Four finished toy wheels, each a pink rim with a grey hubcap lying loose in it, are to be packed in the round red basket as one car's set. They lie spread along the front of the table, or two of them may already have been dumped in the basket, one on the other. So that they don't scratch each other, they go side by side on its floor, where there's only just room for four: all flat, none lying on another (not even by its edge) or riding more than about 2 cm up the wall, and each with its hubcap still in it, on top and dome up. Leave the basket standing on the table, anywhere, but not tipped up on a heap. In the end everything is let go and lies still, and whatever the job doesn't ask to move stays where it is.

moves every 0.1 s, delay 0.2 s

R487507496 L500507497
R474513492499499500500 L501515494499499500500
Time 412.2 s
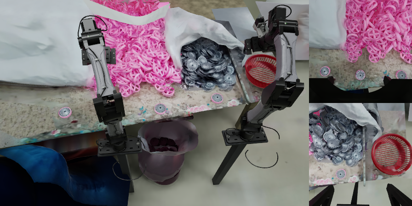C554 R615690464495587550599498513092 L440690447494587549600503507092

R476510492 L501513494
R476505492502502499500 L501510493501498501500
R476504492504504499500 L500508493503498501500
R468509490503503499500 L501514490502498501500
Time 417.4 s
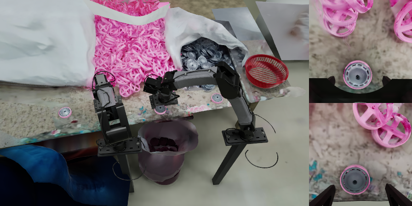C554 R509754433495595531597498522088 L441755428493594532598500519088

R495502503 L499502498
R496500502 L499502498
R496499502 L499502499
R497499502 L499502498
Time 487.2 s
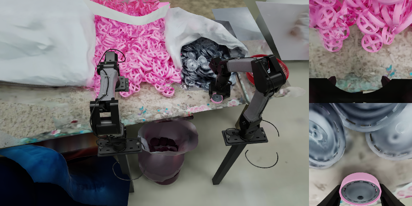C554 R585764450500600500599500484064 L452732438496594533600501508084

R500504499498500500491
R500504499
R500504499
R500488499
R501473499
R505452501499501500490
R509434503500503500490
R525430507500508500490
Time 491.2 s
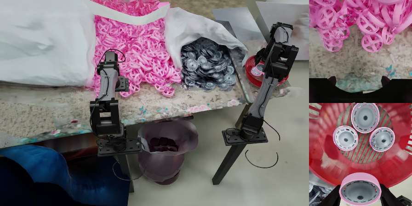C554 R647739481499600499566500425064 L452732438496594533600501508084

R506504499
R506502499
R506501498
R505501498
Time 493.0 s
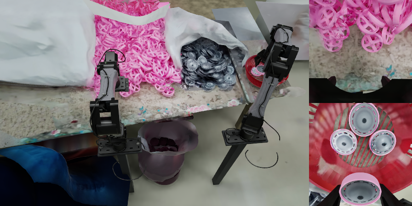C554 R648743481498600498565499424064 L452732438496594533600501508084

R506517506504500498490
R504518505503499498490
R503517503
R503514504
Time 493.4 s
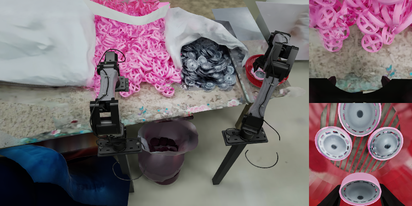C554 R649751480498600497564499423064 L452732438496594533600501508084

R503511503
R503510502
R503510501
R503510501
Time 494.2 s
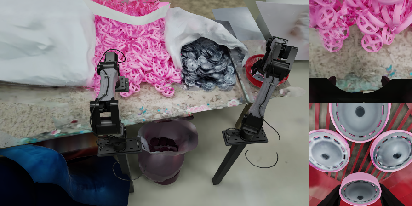C554 R649758480499600499564500423064 L452732438496594533600501508084

hold
hold
hold
hold
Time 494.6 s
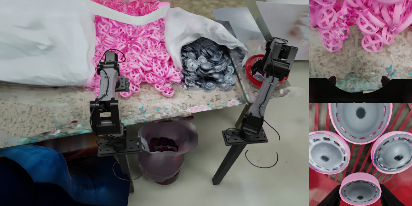C554 R649759481499600499564500423064 L452732438496594533600501508084

hold
hold
hold
R501504501
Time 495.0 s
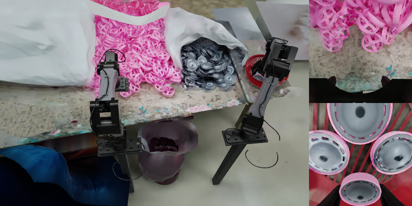C554 R649759480499600499564500423064 L452732438496594533600501508084

R502509502
R503511503
R503511504
R503508503
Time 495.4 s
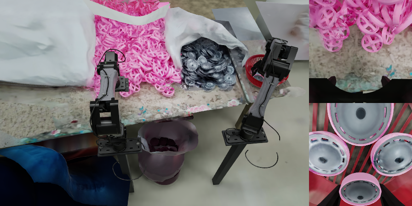C554 R650760481499600499565500424064 L452732438496594533600501508084

R502506503
R501503502500501500516
R500502501500501500516
R500502500500501500512
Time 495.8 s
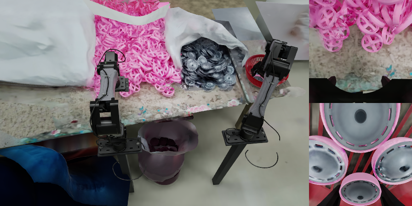C554 R650763481499600499565499424066 L452732438496594533600501508084

hold
hold
hold
hold
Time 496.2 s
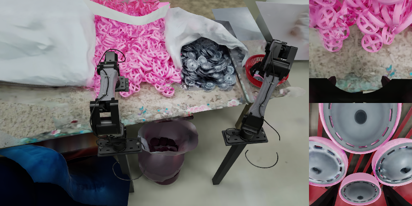C554 R651763481499600499565499424079 L452732438496594533600501508084

hold
R499486498
R498471495
R498449496
R498427498
R500412501
R498429496
R494432489
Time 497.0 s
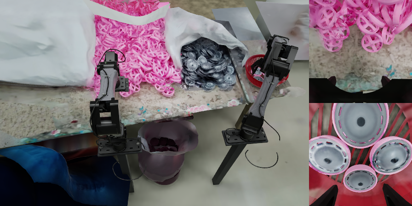C554 R652751484500600499565500424079 L452732438496594533600501508084

R492444485497500502500
R493445489
R493463488497500502500
R492479487496501502500
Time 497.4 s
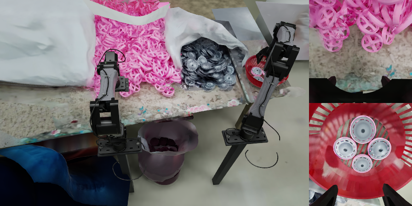C554 R652737485501600501565501424079 L452732438496594533600501508084

R492490487496501502500
R494492491497500502500
R495492493
R495492494
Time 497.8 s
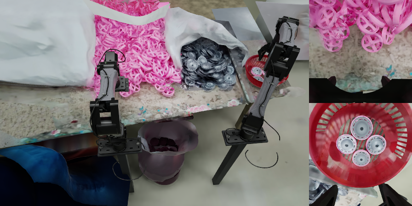C554 R652731483500600500565500424079 L452732438496594533600501508084

R496492495
R496492495
R496492496
R496492496
R496492496
R496492496
R496492496
R496492496
R497492497
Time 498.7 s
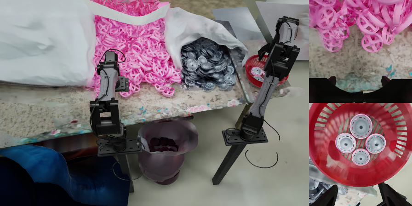C554 R652731482500600499565500424079 L452732438496594533600501508084

R497494498
R498496499
R498497500
R498497501
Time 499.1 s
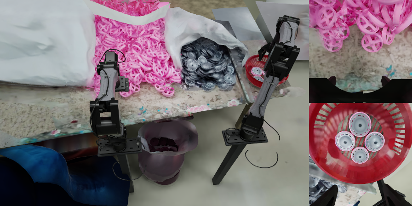C554 R651730482499600498565499424079 L452732438496594533600501508084

R499498501
R499498501
R499498501
R499498501
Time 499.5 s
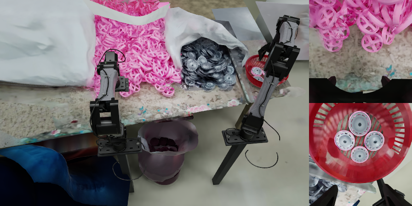C554 R651730481499600498565499424079 L452732438496594533600501508084

R499499501
R499498502
R499499502
R499499502
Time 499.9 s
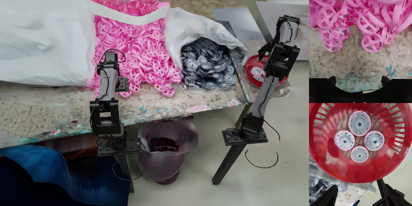C554 R651730481499600498565499424079 L452732438496594533600501508084

R499499501
R499499501
R499499501
R499499501
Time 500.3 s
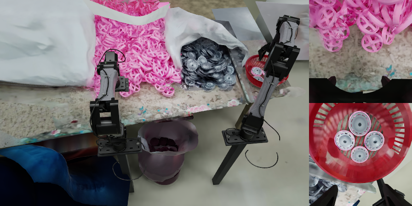C554 R651730481499600498565499424079 L452732438496594533600501508084

R499499501
R499499501
R499499501
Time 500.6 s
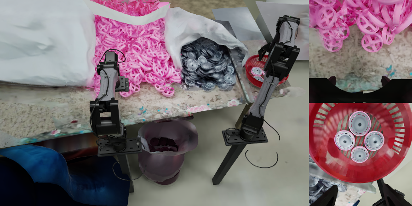C554 R651730481499600498565499424079 L452732438496594533600501508084

R499499501
R499499501
R499499501
done
